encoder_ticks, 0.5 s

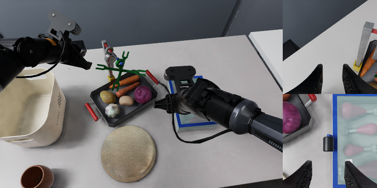R joints 34 89 -52 -22 36 45, 326 -182 134, 46 -2 -89, -6 -100 -1, 42. L joints -28 110 -93 -9 31 29, 504 104 228, 69 -33 -65, -58 -78 -22, 25. Camera 60 -30 639, 53 -7 -85, -14 -99 0
2436,3064,1453,1802,2454,2562,42,1728,3301,987,1940,2396,2380,25

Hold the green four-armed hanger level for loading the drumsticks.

2436,3061,1456,1792,2454,2565,44,1701,3310,927,1779,2555,2526,24
